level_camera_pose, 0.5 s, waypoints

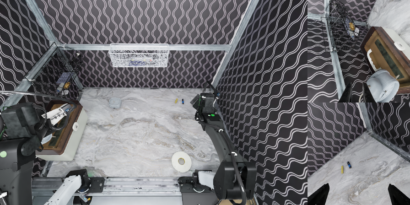R 301 637 509, 30 52 80, 77 37 -53, 95. L -439 480 315, -41 50 76, 38 85 -36, 18. Camera 883, 1 78 63, 100 -1 0
R575659377530552580577537447095 L390620329459550576538585464018

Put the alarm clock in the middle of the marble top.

L373617316438557554533581451018
